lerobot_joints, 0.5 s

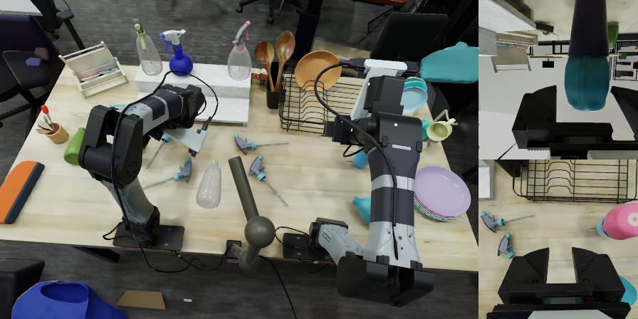R joints -6 57 71 -68 -4 -5, 253 -266 258, 58 1 -81, 0 -100 -1, 38. L joints -17 96 65 -65 -62 83, 312 326 156, 21 86 -46, -97 24 0, 92. Camera -186 -20 849, 49 2 -87, 7 -100 1
{"right_j1.pos": -5.9, "right_j2.pos": 57.3, "right_j3.pos": 70.9, "right_j4.pos": -68.2, "right_j5.pos": -3.5, "right_j6.pos": -4.7, "right_grip.pos": 41, "left_j1.pos": -17.1, "left_j2.pos": 96.3, "left_j3.pos": 65.3, "left_j4.pos": -64.7, "left_j5.pos": -62.3, "left_j6.pos": 82.7, "left_grip.pos": 99}

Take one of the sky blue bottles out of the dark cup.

{"right_j1.pos": -5.9, "right_j2.pos": 57.3, "right_j3.pos": 70.9, "right_j4.pos": -68.2, "right_j5.pos": -3.5, "right_j6.pos": -4.7, "right_grip.pos": 42, "left_j1.pos": -7.2, "left_j2.pos": 91.8, "left_j3.pos": 56.8, "left_j4.pos": -40.3, "left_j5.pos": -61.0, "left_j6.pos": 103.5, "left_grip.pos": 100}
